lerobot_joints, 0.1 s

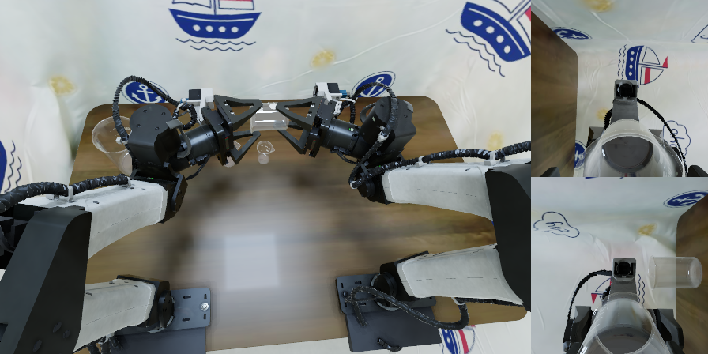R joints 12 86 25 62 -53 90, 312 -25 203, 43 91 0, 1 0 -100, 51. L joints -13 83 24 57 50 -89, 307 26 201, 45 -89 -3, 3 -2 100, 81. Camera -7 50 607, 43 -8 -90, -8 -100 5
{"right_j1.pos": 12.4, "right_j2.pos": 86.2, "right_j3.pos": 24.7, "right_j4.pos": 62.0, "right_j5.pos": -52.5, "right_j6.pos": 89.9, "right_grip.pos": 54, "left_j1.pos": -13.0, "left_j2.pos": 82.5, "left_j3.pos": 23.7, "left_j4.pos": 56.6, "left_j5.pos": 50.4, "left_j6.pos": -89.5, "left_grip.pos": 86}

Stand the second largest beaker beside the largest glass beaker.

{"right_j1.pos": 12.4, "right_j2.pos": 86.2, "right_j3.pos": 24.7, "right_j4.pos": 62.0, "right_j5.pos": -52.5, "right_j6.pos": 89.9, "right_grip.pos": 11, "left_j1.pos": -13.0, "left_j2.pos": 82.6, "left_j3.pos": 24.1, "left_j4.pos": 57.7, "left_j5.pos": 49.9, "left_j6.pos": -88.8, "left_grip.pos": 87}
